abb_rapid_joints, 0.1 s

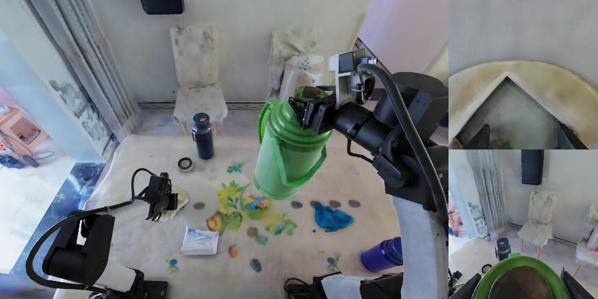R joints 14 80 125 -53 -15 -2, 322 -179 561, 87 48 -14, 48 -88 -1, 73. L joints -10 90 36 -6 -6 -9, 333 261 15, 51 3 -86, 2 -100 -2, 62. Camera -63 -13 843, 63 3 -77, 2 -100 -2
T_ROB_R: MoveAbsJ [13.6,80.1,124.7,-53.3,-14.7,-1.8], vmax, fine, tool0;
T_ROB_R: g_MoveTo 72.6;
T_ROB_L: MoveAbsJ [-10.0,90.3,36.4,-6.3,-6.5,-9.1], vmax, fine, tool0;
T_ROB_L: g_MoveTo 61.6;

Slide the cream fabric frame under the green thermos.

T_ROB_R: MoveAbsJ [13.8,81.9,127.7,-55.8,-14.4,-2.4], vmax, fine, tool0;
T_ROB_R: g_MoveTo 31.8;
T_ROB_L: MoveAbsJ [-17.1,92.7,38.0,-5.7,-6.4,-10.3], vmax, fine, tool0;
T_ROB_L: g_MoveTo 62.4;
